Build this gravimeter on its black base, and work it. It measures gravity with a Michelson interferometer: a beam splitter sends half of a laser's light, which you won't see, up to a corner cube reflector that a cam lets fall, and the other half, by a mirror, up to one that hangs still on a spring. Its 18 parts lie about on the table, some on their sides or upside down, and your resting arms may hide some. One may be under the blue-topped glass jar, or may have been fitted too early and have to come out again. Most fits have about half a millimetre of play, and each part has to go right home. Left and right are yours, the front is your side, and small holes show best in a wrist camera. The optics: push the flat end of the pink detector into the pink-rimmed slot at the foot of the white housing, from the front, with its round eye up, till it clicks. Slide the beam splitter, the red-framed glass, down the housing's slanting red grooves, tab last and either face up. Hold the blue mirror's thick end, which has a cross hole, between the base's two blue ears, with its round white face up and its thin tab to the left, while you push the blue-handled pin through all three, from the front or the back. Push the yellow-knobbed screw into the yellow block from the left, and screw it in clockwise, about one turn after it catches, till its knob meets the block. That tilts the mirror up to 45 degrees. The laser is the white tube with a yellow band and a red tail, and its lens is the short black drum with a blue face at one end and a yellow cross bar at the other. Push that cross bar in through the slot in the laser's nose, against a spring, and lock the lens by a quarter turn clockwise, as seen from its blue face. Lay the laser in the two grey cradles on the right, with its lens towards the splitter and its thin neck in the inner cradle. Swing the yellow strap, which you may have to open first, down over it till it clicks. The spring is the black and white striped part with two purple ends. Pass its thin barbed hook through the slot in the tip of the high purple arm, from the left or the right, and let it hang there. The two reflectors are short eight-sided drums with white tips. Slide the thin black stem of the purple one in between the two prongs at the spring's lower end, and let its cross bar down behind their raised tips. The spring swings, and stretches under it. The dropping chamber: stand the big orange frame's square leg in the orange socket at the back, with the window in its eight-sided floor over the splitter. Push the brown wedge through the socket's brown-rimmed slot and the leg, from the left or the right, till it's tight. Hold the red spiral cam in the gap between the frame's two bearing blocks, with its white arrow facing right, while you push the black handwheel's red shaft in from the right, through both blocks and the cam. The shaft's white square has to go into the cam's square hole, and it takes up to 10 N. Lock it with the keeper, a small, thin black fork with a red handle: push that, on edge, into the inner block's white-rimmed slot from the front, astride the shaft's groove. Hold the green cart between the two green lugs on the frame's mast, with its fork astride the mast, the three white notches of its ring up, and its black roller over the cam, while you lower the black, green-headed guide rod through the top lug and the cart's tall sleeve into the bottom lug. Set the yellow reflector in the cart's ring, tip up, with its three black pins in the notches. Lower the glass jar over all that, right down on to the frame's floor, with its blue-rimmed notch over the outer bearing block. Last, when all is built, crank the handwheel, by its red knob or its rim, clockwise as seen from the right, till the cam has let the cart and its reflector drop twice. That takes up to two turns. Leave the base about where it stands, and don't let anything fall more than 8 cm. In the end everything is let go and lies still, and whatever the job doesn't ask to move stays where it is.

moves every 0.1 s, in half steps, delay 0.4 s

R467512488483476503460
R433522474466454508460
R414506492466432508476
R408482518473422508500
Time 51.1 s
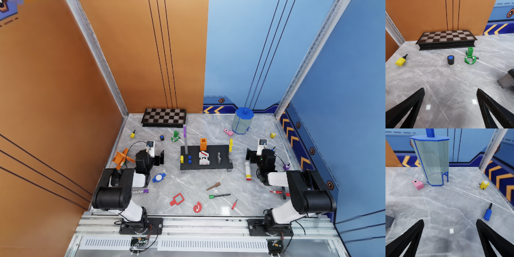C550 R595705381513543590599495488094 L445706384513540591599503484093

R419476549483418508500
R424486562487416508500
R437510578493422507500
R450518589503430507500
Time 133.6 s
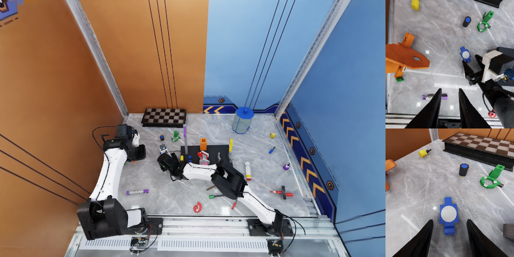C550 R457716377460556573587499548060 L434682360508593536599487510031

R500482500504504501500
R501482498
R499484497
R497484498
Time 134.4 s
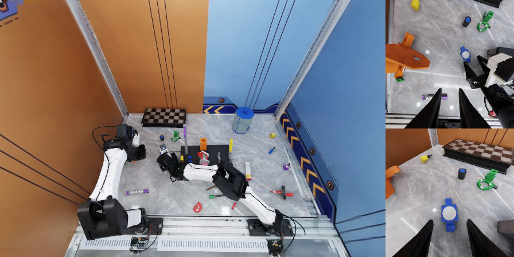C550 R457712377461553575588499547060 L434682360508593536599487510031

R519516465485502490480 L495490489505504503500
R536532428470504480480 L487482479513508506500
R555522390456500468489 L489484481511506505500
R568514367448496460500 L493488488507506504500
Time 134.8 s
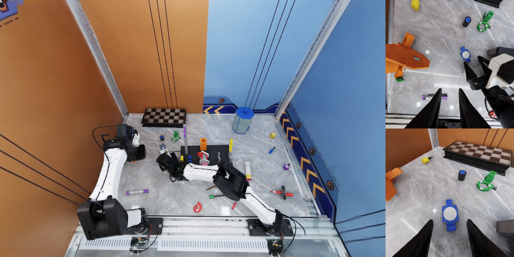C550 R457711376461553575589499547060 L434682360508593536599487510031

R547458409457490474500
R524408458468486490500 L501506503
R498448525483494503500 L501504503
R489508574494502506500 L501504503
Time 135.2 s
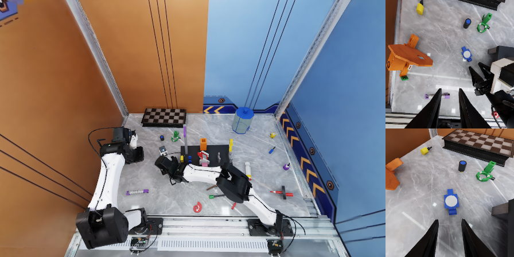C550 R460710367465563569589498546040 L433679357507591541599489508031

R505594571494506494500 L501504503
R509656552491504482500 L501504503
R507650522488498478500
R504612505490496483500
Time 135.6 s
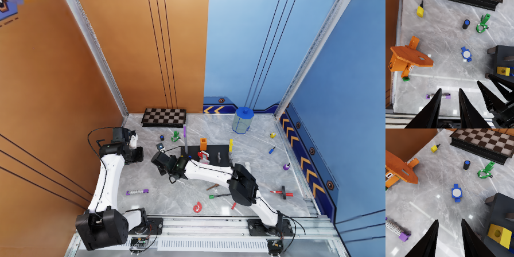C550 R460694361463570561587503550040 L433679357507591541599490507031

R502566501494496491500
R500548500496496495500
R502548501496496492500
R503550499496496492500
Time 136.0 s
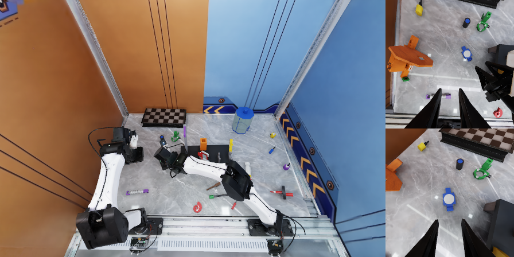C550 R462705369468572561589501545040 L433680357507591540599490506031

R504550498496496492500
R502544497496496492500
R502532497496498495500
R501514498
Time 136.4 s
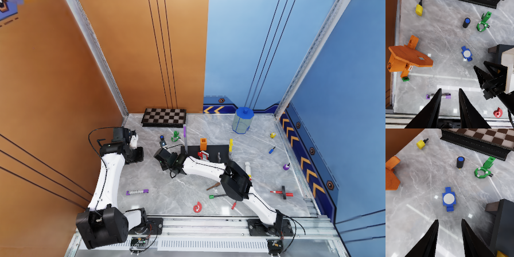C550 R461706370468572561589501545040 L433680357507591540599490506031

hold
R500494500
R500496500
R500496500
